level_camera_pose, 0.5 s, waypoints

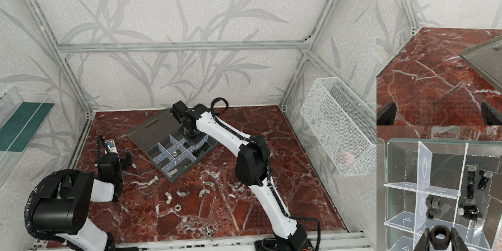R 10 716 559, 0 93 36, 74 24 -63, 22. L -330 735 489, -32 35 88, 95 7 31, 93. Camera 816, 0 74 67, 100 0 0
R503679390500593536574524437022 L418684372468535588595507531093

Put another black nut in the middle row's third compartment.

R501685397503590543551536422000
